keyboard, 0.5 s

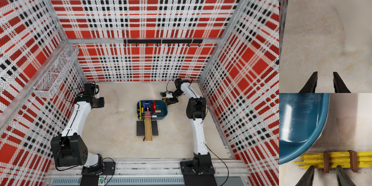R 244 871 620, -49 87 -8, -15 1 99, 36. L -279 699 488, -5 85 53, 100 0 8, 27. Camera 895, 0 77 64, 100 0 0

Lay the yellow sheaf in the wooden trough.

-
